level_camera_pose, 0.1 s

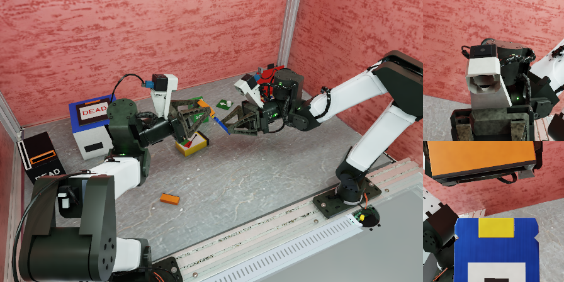R 38 478 586, -88 2 -47, -44 27 85, 42. L -29 404 565, 86 -13 50, 48 -15 -86, 51. Camera 701, -1 67 74, 100 1 0
R510619397412502453456527585042 L493601391586487550548485414051

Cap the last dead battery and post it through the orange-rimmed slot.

R509615397410498457458521588035 L493598392585484551550493414041
